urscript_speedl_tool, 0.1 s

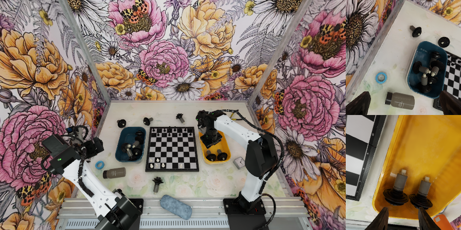R 223 776 421, 15 99 -2, 87 -12 47, 42. L -375 632 334, -9 72 69, 91 -22 35, 92. Camera 887, 1 77 64, 100 -1 0

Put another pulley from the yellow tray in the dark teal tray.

speedl(in_tool([-0.011, 0.068, 0.022, 0.03, -0.10, 0.34]), a=5) # right
rq_move(136) # right
speedl(in_tool([0.000, 0.000, 0.000, 0.00, 0.00, 0.00]), a=5) # left
rq_move(0) # left
